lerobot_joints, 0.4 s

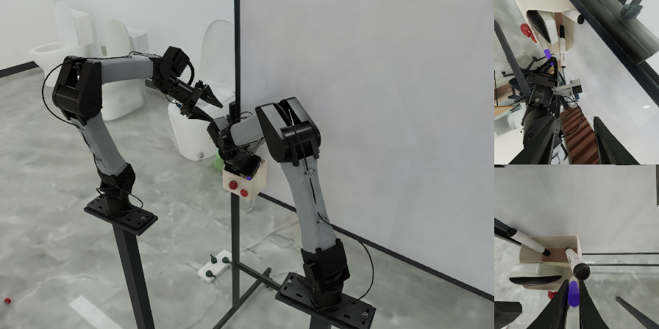R joints 61 121 83 -27 38 61, 321 54 1004, 70 0 -71, -11 -99 -11, 16. L joints -2 75 63 -43 51 -92, 303 171 1176, 33 -79 -52, 85 0 53, 52. Camera -575 -426 1695, 73 40 -56, 49 -87 1
{"right_j1.pos": 61.0, "right_j2.pos": 120.8, "right_j3.pos": 83.1, "right_j4.pos": -26.9, "right_j5.pos": 38.0, "right_j6.pos": 60.8, "right_grip.pos": 17, "left_j1.pos": -1.6, "left_j2.pos": 75.5, "left_j3.pos": 62.8, "left_j4.pos": -43.4, "left_j5.pos": 51.3, "left_j6.pos": -92.2, "left_grip.pos": 56}

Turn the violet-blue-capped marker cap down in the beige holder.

{"right_j1.pos": 57.9, "right_j2.pos": 105.1, "right_j3.pos": 67.5, "right_j4.pos": -11.9, "right_j5.pos": 28.5, "right_j6.pos": 64.6, "right_grip.pos": 0, "left_j1.pos": -1.6, "left_j2.pos": 75.5, "left_j3.pos": 62.8, "left_j4.pos": -43.4, "left_j5.pos": 51.3, "left_j6.pos": -92.2, "left_grip.pos": 56}
